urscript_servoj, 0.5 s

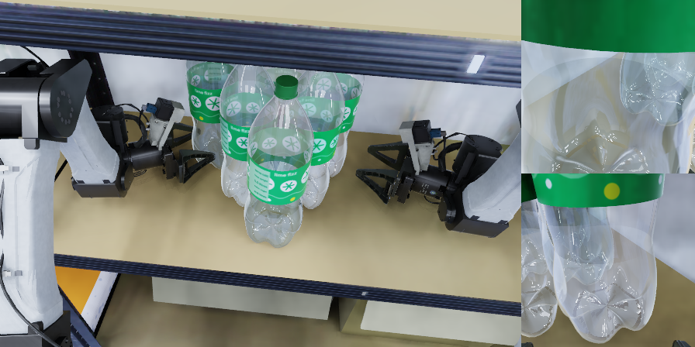R joints -6 134 55 68 -72 -9, 445 -153 58, 40 92 -6, 92 -40 -3, 78. L joints 8 135 56 63 67 12, 466 181 46, 51 -86 -10, -86 -51 3, 86. Camera -93 26 549, 70 4 -72, 9 -100 3
servoj([-0.0980, 2.3440, 0.9547, 1.1806, -1.2544, -0.1643]) # right
rq_move(39) # right
servoj([0.1385, 2.3540, 0.9825, 1.1072, 1.1685, 0.2094]) # left
rq_move(17) # left

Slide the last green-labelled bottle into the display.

servoj([-0.0958, 2.3421, 0.9555, 1.1710, -1.2521, -0.1783]) # right
rq_move(40) # right
servoj([0.0589, 2.3557, 0.9720, 1.1060, 1.2568, 0.2380]) # left
rq_move(18) # left
